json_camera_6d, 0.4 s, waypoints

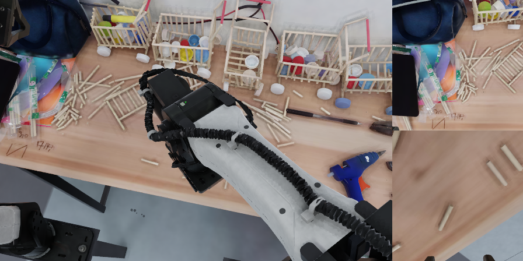R 4 75 623, 1 38 93, 58 75 -31, 35. L -294 -156 480, 8 -7 99, 98 19 -7, 94. Camera 683, 0 -37 -93
{"right": {"position": [0.004, 0.075, 0.623], "rotation": [0.812, -0.543, 0.214, 0.584, 0.751, -0.309], "gripper": 0.035}, "left": {"position": [-0.294, -0.156, 0.480], "rotation": [0.183, -0.979, -0.088, 0.980, 0.189, -0.068], "gripper": 0.094}}

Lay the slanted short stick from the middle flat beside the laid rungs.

{"right": {"position": [-0.014, 0.085, 0.666], "rotation": [0.981, -0.181, 0.072, 0.195, 0.913, -0.359], "gripper": 0.036}, "left": {"position": [-0.294, -0.156, 0.480], "rotation": [0.183, -0.979, -0.089, 0.980, 0.189, -0.068], "gripper": 0.094}}
